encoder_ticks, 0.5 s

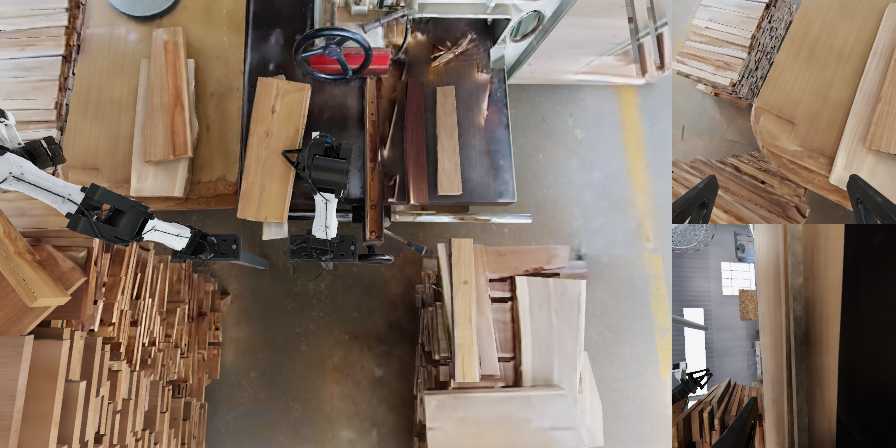R joints -8 113 15 62 -66 54, 286 -65 39, 46 86 -23, -6 -23 -97, 43. L joints 67 93 95 -61 18 41, 202 526 260, 47 34 -82, 39 -91 -15, 95. Camera -112 -217 1087, 17 0 -98, 1 -100 0
1952,3334,2221,2759,1296,2660,43,2810,3105,3127,1355,2249,2520,95

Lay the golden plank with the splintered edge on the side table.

1938,3241,2212,2696,1284,2663,2,2810,3105,3127,1355,2249,2520,95
